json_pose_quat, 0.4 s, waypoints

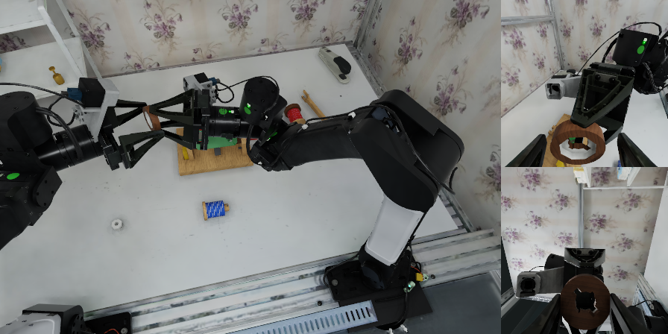R 293 70 274, 14 98 16, 1 15 -99, 47. L 286 88 278, 36 -92 -13, -93 -35 -6, 70. Camera -115 -8 712, 52 -12 -84, -21 -98 0
{"right": {"position": [0.293, 0.070, 0.274], "rotation": [0.758, -0.648, 0.048, -0.051], "gripper": 0.047}, "left": {"position": [0.286, 0.088, 0.278], "rotation": [0.355, 0.609, -0.444, 0.553], "gripper": 0.070}}

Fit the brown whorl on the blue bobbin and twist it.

{"right": {"gripper": 0.001}, "left": {"position": [0.290, 0.088, 0.278], "rotation": [0.354, 0.608, -0.443, 0.556]}}
